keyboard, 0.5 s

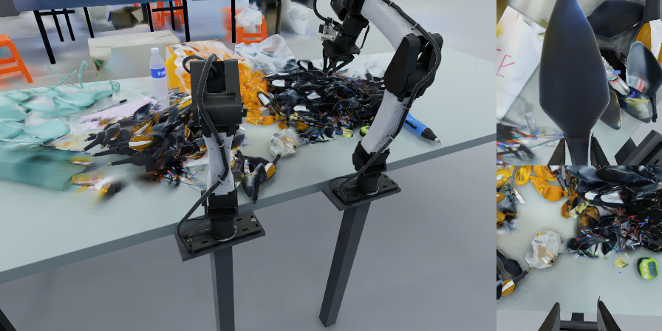R 261 390 1050, -19 92 35, 91 3 41, 31. L -69 570 863, 13 99 11, 79 -4 -61, 20. Camera 678, 0 59 81, 100 -1 0

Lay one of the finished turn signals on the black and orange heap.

R> a49 f17 s31 k3 e2 l1 x1 L> a47 r36 w18 q11 j1 x20
